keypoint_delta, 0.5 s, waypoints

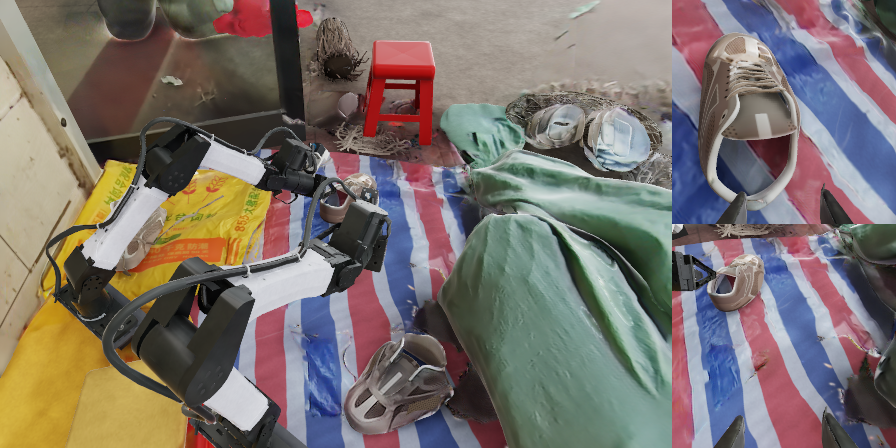R 55 660 583, 23 59 78, 96 2 -29, 41. L -29 827 931, 63 62 46, 74 -31 -59, 39. Camera 969, 0 72 69, 100 0 0

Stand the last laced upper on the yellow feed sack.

R500500500496500501504500499 L505519492500458548493503503
